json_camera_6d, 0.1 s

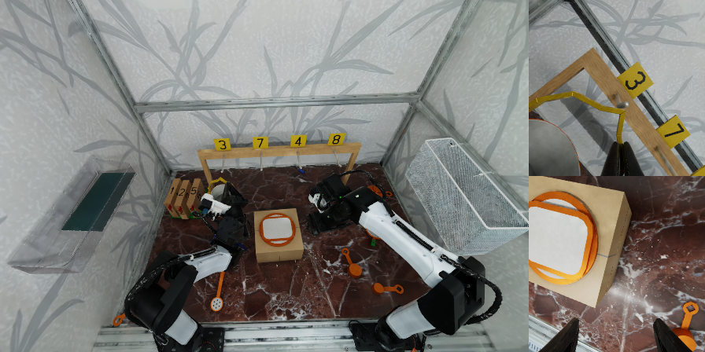R 182 178 751, -26 49 83, 93 -11 35, 63. L -126 35 759, -27 -85 45, 56 -52 -64, 5. Camera 869, -3 -65 -76
{"right": {"position": [0.182, 0.178, 0.751], "rotation": [-0.268, -0.866, 0.422, 0.928, -0.115, 0.354], "gripper": 0.063}, "left": {"position": [-0.126, 0.035, 0.759], "rotation": [-0.782, -0.077, -0.618, 0.559, -0.524, -0.642], "gripper": 0.005}}

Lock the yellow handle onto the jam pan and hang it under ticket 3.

{"right": {"position": [0.181, 0.178, 0.751], "rotation": [-0.269, -0.866, 0.422, 0.928, -0.115, 0.355], "gripper": 0.064}, "left": {"position": [-0.123, 0.021, 0.739], "rotation": [-0.809, -0.001, -0.588, 0.517, -0.480, -0.709], "gripper": 0.000}}
